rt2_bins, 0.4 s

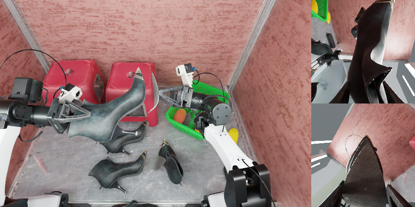R 269 -87 461, 2 96 26, 61 20 -76, 65. L 177 124 450, 0 -99 -12, -8 -12 99, 49. Camera -121 -69 891, 63 -1 -78, 0 -100 1

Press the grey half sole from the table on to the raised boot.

0 135 133 131 128 127 131 91 128 128 128 128 128 128 240
